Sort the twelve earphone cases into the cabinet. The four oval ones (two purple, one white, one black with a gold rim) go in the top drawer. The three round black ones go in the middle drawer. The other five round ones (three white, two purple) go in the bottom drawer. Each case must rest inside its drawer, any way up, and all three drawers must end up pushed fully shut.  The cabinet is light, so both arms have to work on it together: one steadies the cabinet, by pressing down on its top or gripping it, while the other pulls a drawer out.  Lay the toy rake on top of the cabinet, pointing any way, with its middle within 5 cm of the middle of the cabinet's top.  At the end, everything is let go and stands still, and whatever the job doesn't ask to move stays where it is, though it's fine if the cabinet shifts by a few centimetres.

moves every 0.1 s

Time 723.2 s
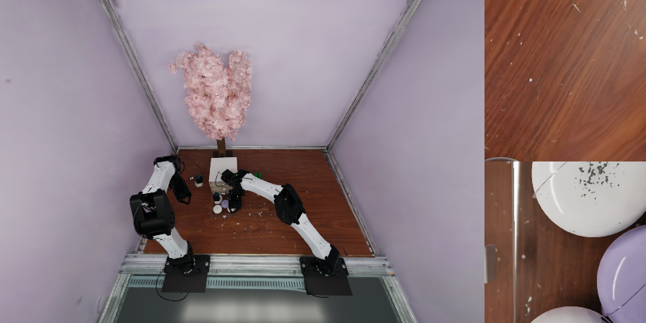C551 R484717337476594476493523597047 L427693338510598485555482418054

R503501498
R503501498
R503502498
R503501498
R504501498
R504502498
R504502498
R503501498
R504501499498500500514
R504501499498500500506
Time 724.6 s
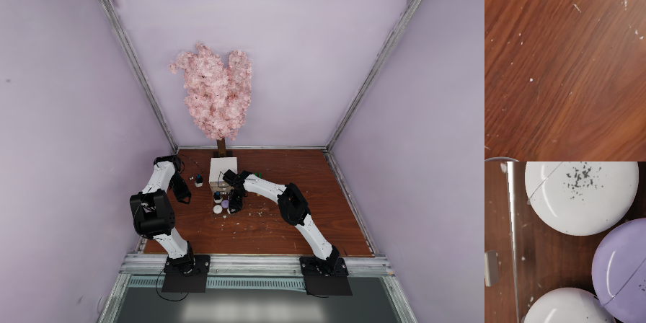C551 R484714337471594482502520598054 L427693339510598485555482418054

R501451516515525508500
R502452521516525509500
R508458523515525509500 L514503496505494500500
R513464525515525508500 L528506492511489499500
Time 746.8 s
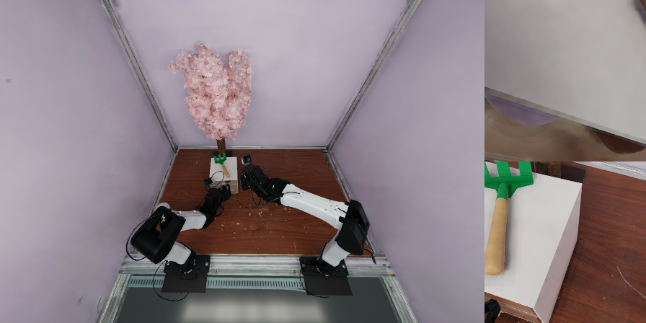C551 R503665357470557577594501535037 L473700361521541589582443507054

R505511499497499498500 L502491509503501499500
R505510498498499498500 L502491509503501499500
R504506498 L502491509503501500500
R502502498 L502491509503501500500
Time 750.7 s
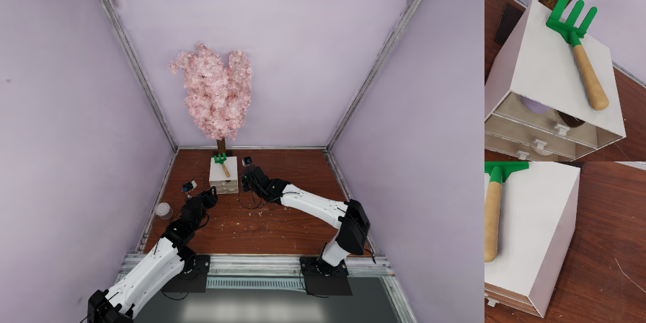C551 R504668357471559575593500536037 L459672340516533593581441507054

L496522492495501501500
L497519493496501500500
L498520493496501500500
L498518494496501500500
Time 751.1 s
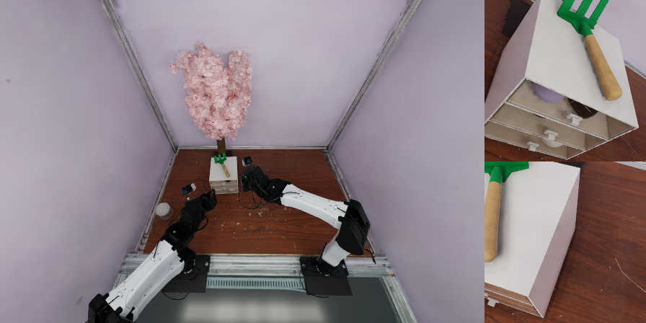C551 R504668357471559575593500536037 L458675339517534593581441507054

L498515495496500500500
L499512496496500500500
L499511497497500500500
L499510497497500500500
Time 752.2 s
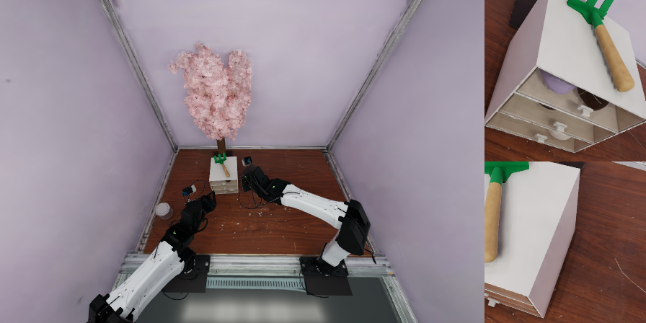C551 R504668357471559575593500536037 L458678338516537592581442509054

L500503499
hold
hold
hold
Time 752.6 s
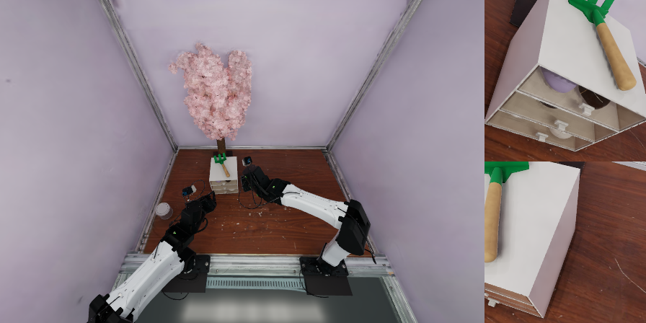C551 R504668357471559575593500536037 L458678338516537591581442509054

hold
hold
hold
hold
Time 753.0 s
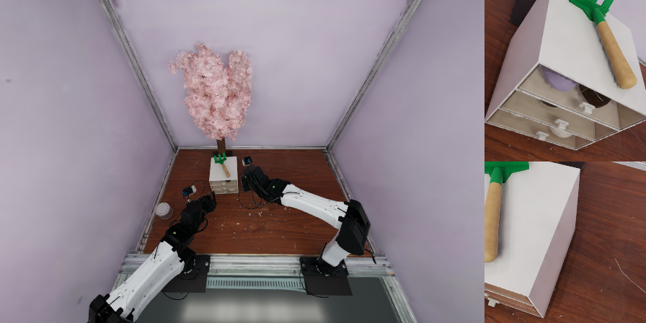C551 R504668357471559575593500536037 L458678338517537591581442509054

hold
hold
hold
hold
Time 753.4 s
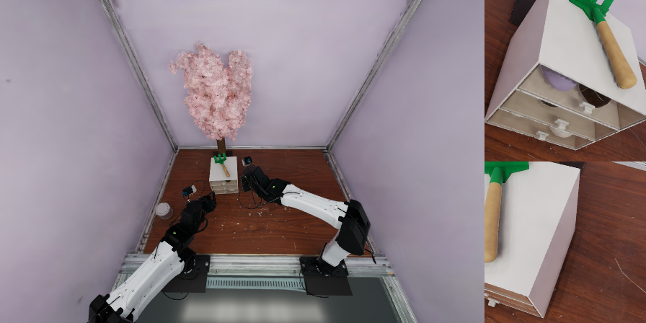C551 R504668357471559575593500536037 L458678338517537591581442509054

done
